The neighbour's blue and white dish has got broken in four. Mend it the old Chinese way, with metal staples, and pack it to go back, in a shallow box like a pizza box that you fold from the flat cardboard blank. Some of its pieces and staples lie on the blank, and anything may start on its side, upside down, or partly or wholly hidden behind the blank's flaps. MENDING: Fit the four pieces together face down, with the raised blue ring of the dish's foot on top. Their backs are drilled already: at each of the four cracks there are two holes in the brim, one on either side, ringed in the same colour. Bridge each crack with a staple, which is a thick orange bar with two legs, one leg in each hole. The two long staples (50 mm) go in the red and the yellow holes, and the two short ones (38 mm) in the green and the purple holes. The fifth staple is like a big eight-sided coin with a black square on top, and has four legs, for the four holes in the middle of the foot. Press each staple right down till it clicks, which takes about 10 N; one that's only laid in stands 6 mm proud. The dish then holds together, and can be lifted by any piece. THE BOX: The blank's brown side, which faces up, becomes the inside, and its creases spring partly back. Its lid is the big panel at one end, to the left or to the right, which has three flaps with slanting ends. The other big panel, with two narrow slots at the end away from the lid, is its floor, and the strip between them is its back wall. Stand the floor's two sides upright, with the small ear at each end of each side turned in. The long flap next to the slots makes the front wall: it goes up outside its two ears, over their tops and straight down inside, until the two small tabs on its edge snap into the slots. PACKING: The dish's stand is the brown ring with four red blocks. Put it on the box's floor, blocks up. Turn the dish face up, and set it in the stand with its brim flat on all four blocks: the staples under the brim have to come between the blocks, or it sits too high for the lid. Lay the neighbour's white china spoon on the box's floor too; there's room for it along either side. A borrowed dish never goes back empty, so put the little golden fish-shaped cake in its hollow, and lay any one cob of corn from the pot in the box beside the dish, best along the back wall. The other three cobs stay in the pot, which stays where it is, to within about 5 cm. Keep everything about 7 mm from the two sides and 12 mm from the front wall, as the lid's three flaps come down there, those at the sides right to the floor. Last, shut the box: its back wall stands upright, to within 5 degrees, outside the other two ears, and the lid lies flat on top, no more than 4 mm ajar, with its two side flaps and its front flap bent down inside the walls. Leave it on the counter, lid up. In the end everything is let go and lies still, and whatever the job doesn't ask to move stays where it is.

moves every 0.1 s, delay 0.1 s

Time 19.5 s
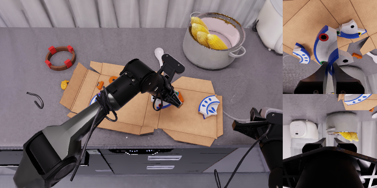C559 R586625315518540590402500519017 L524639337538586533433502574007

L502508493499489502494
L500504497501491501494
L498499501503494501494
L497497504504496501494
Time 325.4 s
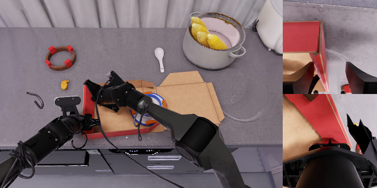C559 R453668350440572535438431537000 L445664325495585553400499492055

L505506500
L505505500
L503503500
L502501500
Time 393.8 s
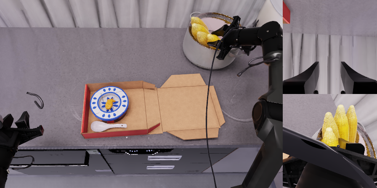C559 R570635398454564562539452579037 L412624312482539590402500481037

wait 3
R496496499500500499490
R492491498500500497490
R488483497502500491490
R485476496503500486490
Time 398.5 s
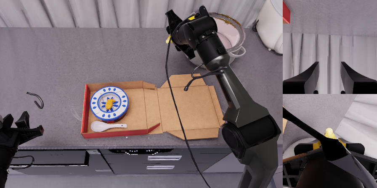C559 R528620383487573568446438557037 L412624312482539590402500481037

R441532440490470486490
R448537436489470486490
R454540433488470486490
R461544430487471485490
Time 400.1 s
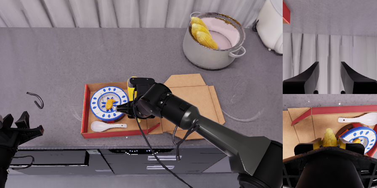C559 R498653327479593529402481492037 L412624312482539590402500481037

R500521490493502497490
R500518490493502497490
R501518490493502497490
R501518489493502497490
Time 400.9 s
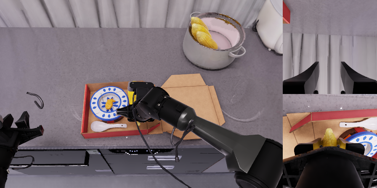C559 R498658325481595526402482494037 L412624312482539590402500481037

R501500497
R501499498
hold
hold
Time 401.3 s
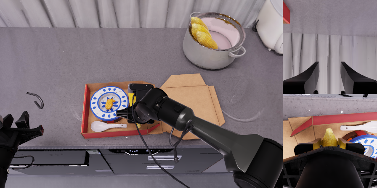C559 R498659324482595524402483495037 L412624312482539590402500481037

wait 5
R500501504
R500504506501502500490
R499508508502503500490
R498513510502504501490
R498516508502503501490
R499518505
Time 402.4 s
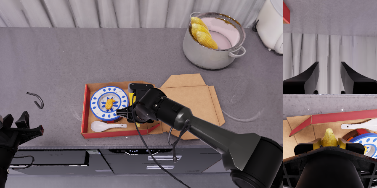C559 R498660326483595526402483497037 L412624312482539590402500481037

R501518502
R501514501
R501512501
R500512501
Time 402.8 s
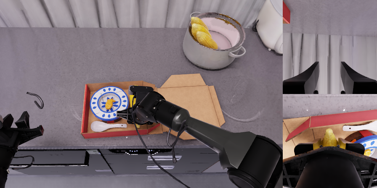C559 R498665326483595526401483498036 L412624312482539590402500481037

R500513501
R500511501
R501510501
R501509501
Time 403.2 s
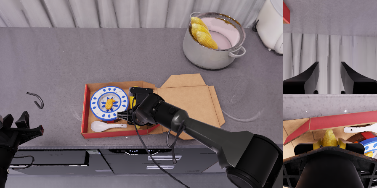C559 R498667326483595526402483498036 L412624312482539590402500481037

R501507501
R501506500
R502506500
R501506500
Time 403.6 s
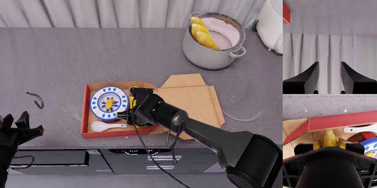C559 R497667326483595527402482498036 L412624312482539590402500481037

R501506500
R502505500
R502505499
R502504499
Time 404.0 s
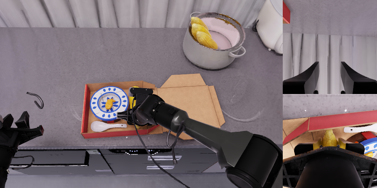C559 R497668327482594527402482498036 L412624312482539590402500481037

R502503499
R502503499
R501503499
R502503499
R501502499
R501502499
R501502499
R501502499
R501502499
R501501499
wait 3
R501501499499500500514 L507470515503504500464
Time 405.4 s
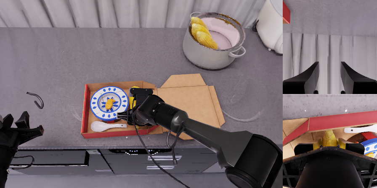C559 R497668327482594527402482497036 L412624312482539590402500481037

R501501499499500500513 L514439529505507500464
R501499500500500500511 L527438548500512499478
R500495500 L538456558493515498500
R502484499 L546480563488515499500
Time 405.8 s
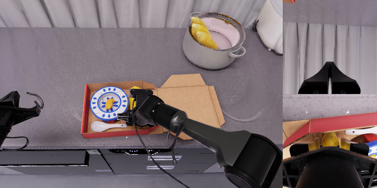C559 R498669326483595527401483498048 L417607323490537593401501489000

R504475498500501501500 L551492563486515500500
R520465494498510500500 L557499559487514500500
R534458491497519500500 L559503555487514501500
R551455487496530500500 L563506548489514501500
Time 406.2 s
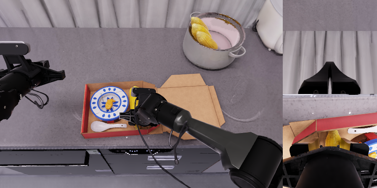C559 R502664324487596525401485503048 L434607347506552585400502506000

R563455486496535500500 L565510542490513501500
R569455488499538502500 L569514535490513501500
R571456490501538504500 L571516529491512501500
R568453495507536509500 L571518521491512501500
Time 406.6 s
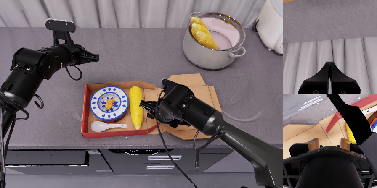C559 R524647320494596526412483544048 L459617368518566573403501523000

R566450499512535512500 L571519515492511502500
R565450498515532513500 L569520507493511502500
R565451497516530513500 L568521502493511502500
R565455490517526510500 L562520495494510502500
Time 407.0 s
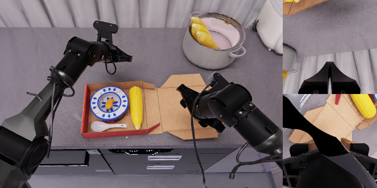C559 R545630319492590543439462569048 L484634377524575562407501536000

R565458486518523508500 L557519491494509502500
R564464478518519503500 L549514486495508502500
R563469473518516498500 L543508483496507502500
R558484465515509489500 L534501481497505501500
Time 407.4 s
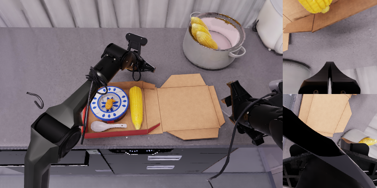C559 R565617312498580560459444572048 L501650378526581553410500544000

R554496461512504481500 L528496481497504501500
R545504476511496471500 L520490482498503501500
R539504494511490463500 L515486482499503501500
R530505518511483457500 L509478485
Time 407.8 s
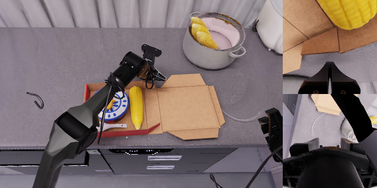C559 R582616297516568571452442566048 L512663375525585546413500549000

R528503532511480452500 L506471488
R514507543509474451500 L503472496503500497500
R502510549507469452500 L502476503503500497500
R490508547505469460500 L500480502502500498500
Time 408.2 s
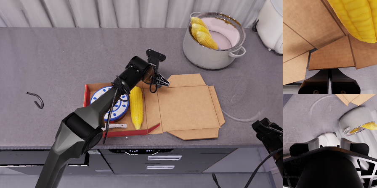C559 R589622302527551581417470547048 L515668374525586544413500550000

R485505543504471468500 L498480499502500499500
R488499532504481481500 L496473490
R495494522504490491500 L495468484
R500490516505497498500 L494465479
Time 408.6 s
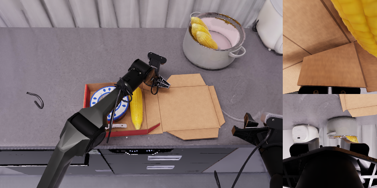C559 R585627311518544588402500520048 L516673376525586543414500550000

R502489514505500500500 L492465475
R502490513505500501500 L493466466
R502490513505501501500 L493466460
R502491511504500500500 L488466459
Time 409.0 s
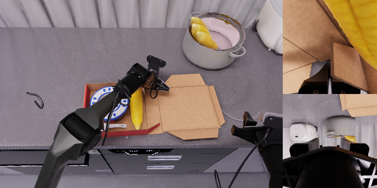C559 R585627312517543589402501518048 L516673371526586544413500550000

R501491507503500500500 L483468459
R500493504 L484469467500500500500
R500494502 L486468478
R500495501 L488468486
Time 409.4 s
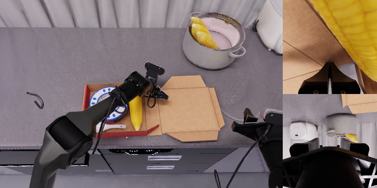C559 R585626314517541589402500519048 L513673362526586543414500550000

R500497500 L488468490
L489468491
L490468491
L491468491
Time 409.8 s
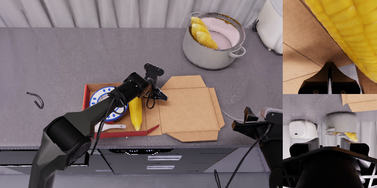C559 R585625315517540590402500519048 L513673361526587543414500550000

L491468491
L493469493
L496471496503499498500
L498478499503499498500
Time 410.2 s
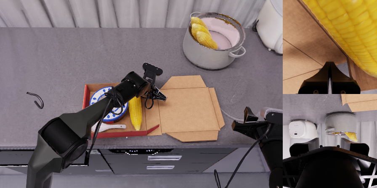C559 R585625315517540590402500518048 L511669359525587543413500550000

L499488500
L500496501
hold
hold
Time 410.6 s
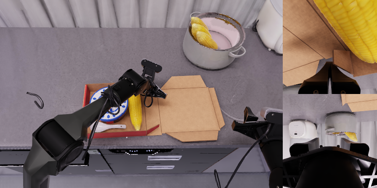C559 R585625315517540590402500518048 L510664359526586545413501549000

hold
L510493503501501499500
L519485506503501497500
L516480500501501499500
L509482491499501501500
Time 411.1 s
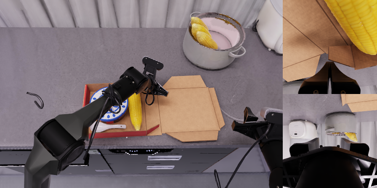C559 R585625315517541590402500518048 L513661361527584546413501549000

L512473475499504500500
L520461464501507497500
L525459446500511497500
L524467431498513498500
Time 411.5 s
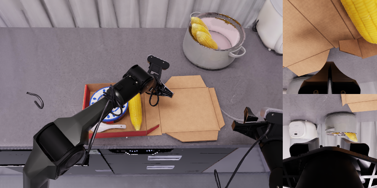C559 R585625315517541590402500518048 L517653353528585545415500553000

L514490422494514503500
L506509419491513507500
L497522428489511509500
L491528437489509510500
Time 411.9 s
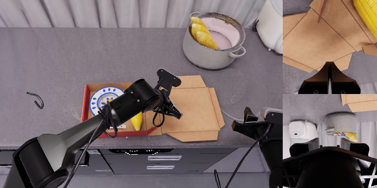C559 R585625315517541590402500518048 L521647329531588536424501565000

L489528452491507509500
L488527464492505509500
L492526477494503507500
L496526486495502505500
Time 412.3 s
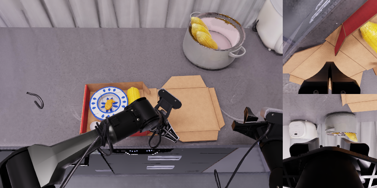C559 R585625315517541590402500518048 L517654315526593527428500570000

L499530494496501503500
L503533499497500502500
L504528502
L503524503
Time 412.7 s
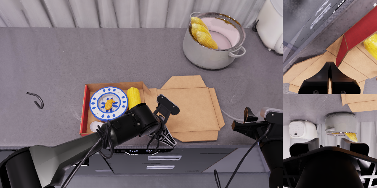C559 R585625315517541590402500518048 L516659313524594525429500570000

L500519505498500501500
L498515508
L495513514
L494510518
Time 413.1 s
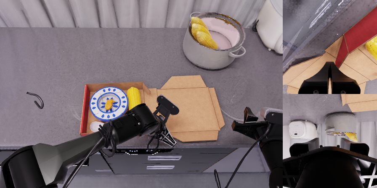C559 R585625315517541590402500518048 L516661315525594525429500570000

L490512520
L486514522498500502500
L488514516498500503500
L492514511497500502500
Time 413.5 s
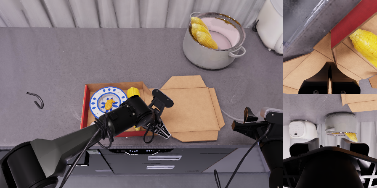C559 R585625315517541590402500518048 L512661321525594525429500570000

L497514504497501502500
L499514502497501502500
L500514500497500502500
L500514500497500502500
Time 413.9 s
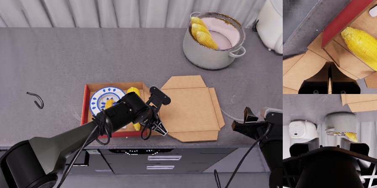C559 R585625315517541590402500518048 L511661323525594525429499571000

L500514500497500502500
L500514500497500502500
L500511500497500502500
L500507500
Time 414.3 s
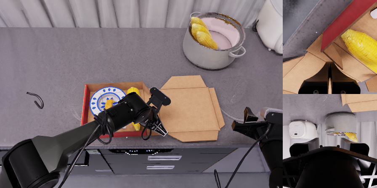C559 R585625315517541590402500518048 L511664323523594524429500571000

L500503500
hold
hold
hold
R497470515502498501460 L509493500501500498500
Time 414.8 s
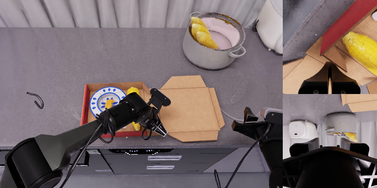C559 R585625315517541590402500518048 L511665323523595523429500571000

R495441531504496501460 L519488501502500497500
R488444553497494504466 L516480497
R482464567488492506486 L509475492
R476494575480492507500 L516474503504502495500
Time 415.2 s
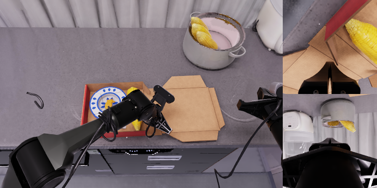C559 R582608330510543590401497513000 L515661324525594524429501571000

R472510576477492506500 L528472518509504490500
R467523573477493505500 L535487526511506487500
R464526568479494503500 L536505529511507488500
R461533561481495502500 L530518525509506490500
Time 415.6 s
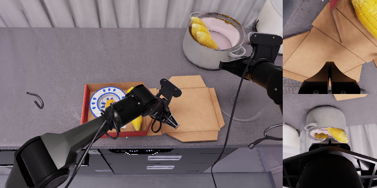C559 R572616358499567575400493506000 L523658330535589530433501574000

R460537555482495501500 L525520523508505492500
R459542545482496500500 L518515517507503493500
R459543537483497499500 L513512513506502494500
R462541525485498498500 L509508509505501495500
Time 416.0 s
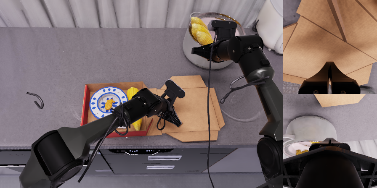C559 R560633376495580559400492502000 L529666335540586532436500577000

R465538517486498497500 L508505507504501496500
R471531509489498496500 L506507504503501496500
R475524504490499496500 L505511502502501497500
R480516498492499496500 L501511500501500498500
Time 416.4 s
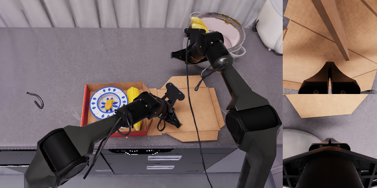C559 R548654386496590544400495501000 L530671337541585533437500578000

R484509495493500497500 L498509498500500500500
R489502491495500497500 L496511495498500502500
R493497488496500497500 L493516493497500504500
R497489486497500497500 L491520491495500505500
